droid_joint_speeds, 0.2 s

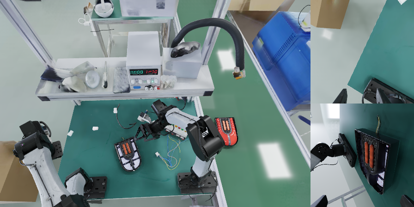R joints 30 100 60 -44 -59 7, 195 0 114, -38 76 -52, 22 -47 -86, 94. L joints 35 52 56 -80 -12 14, 107 400 183, 7 32 -94, 40 -88 -27, 40. Camera -111 -50 945, 53 -3 -85, -5 -100 1

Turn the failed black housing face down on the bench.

[0.03, 0.15, 0.05, 0.05, -0.03, -0.06, 0.00, 0.00, 0.00, 0.00, 0.00, 0.00, 0.00, 0.58]
